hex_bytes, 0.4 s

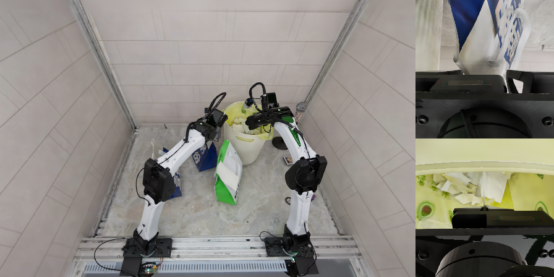R 215 634 661, -37 74 56, -86 -4 -52, 0. L 5 650 611, -6 69 72, -100 0 -9, 63. Camera 899, 1 76 66, 100 -1 0

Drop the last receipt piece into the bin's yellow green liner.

86A7FC8AC8A687A87A9958087F98068017F1811C5F
